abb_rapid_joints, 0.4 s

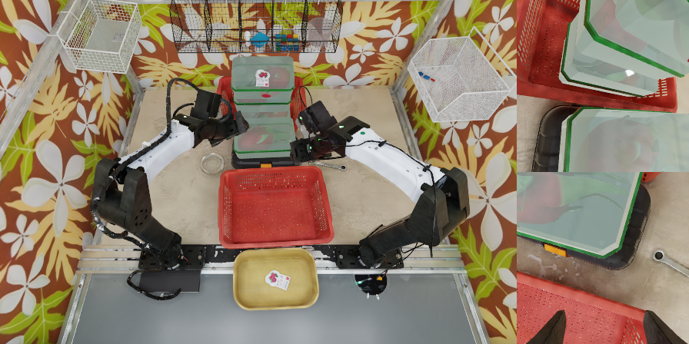R joints 36 83 70 -50 0 21, 283 -101 166, 36 25 -90, 29 -94 -15, 62. L joints -23 88 67 -26 12 -39, 377 111 170, 52 -44 -73, 4 -84 53, 90. Camera -185 27 887, 49 1 -87, 0 -100 -1
T_ROB_R: MoveAbsJ [35.8,83.2,69.8,-50.2,0.1,20.5], vmax, fine, tool0;
T_ROB_R: g_MoveTo 62.3;
T_ROB_L: MoveAbsJ [-22.7,88.5,66.5,-26.1,11.7,-38.9], vmax, fine, tool0;
T_ROB_L: g_MoveTo 89.7;

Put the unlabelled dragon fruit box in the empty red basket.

T_ROB_R: MoveAbsJ [30.1,90.6,81.1,-47.9,-0.9,25.7], vmax, fine, tool0;
T_ROB_R: g_MoveTo 68.0;
T_ROB_L: g_MoveTo 90.6;
